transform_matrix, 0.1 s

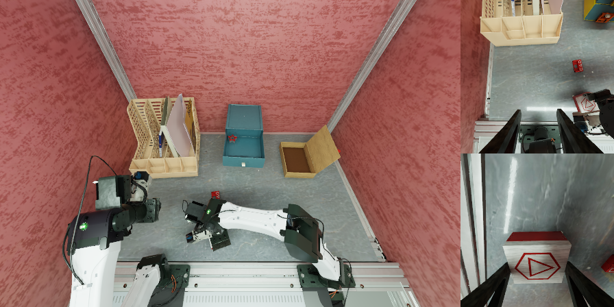R 138 102 42, 1 0 -100, 95 32 1, 78. L 177 322 234, 51 0 -86, 1 -100 1, 56. Camera -47 59 799, 63 -1 -78, 0 -100 1
right matrix: -0.323 0.946 0.007 0.138 0.946 0.323 -0.001 0.102 -0.003 0.006 -1.000 0.042; gripper: 0.078
left matrix: 0.862 0.013 0.507 0.177 0.014 -1.000 0.001 0.322 0.507 0.006 -0.862 0.234; gripper: 0.056

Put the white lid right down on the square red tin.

right matrix: -0.323 0.946 0.001 0.138 0.946 0.323 -0.013 0.100 -0.013 -0.003 -1.000 0.039; gripper: 0.093
left matrix: 0.862 0.012 0.507 0.177 0.014 -1.000 0.000 0.321 0.507 0.007 -0.862 0.234; gripper: 0.057
